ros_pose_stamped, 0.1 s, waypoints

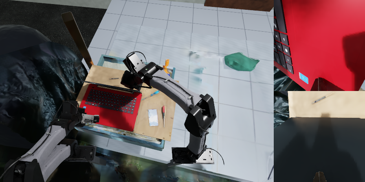R 321 42 204, 26 47 -84, -17 -84 -52, 0. L 217 294 33, 53 -6 -84, -84 10 -54, 0. Camera -100 -36 914, 47 2 -88, 2 -100 -2
right_pose: {position: {x: 0.3212, y: 0.0415, z: 0.2043}, orientation: {x: -0.953, y: 0.116, z: -0.105, w: 0.259}}
right_gripper: {position: 0.0000}
left_pose: {position: {x: 0.2169, y: 0.2938, z: 0.0334}, orientation: {x: -0.637, y: 0.719, z: -0.209, w: 0.186}}
left_gripper: {position: 0.0000}

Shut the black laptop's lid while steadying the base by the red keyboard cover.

right_pose: {position: {x: 0.2555, y: 0.0331, z: 0.1674}, orientation: {x: -0.970, y: 0.128, z: -0.065, w: 0.195}}
left_pose: {position: {x: 0.2066, y: 0.2934, z: 0.0265}, orientation: {x: -0.638, y: 0.727, z: -0.190, w: 0.168}}
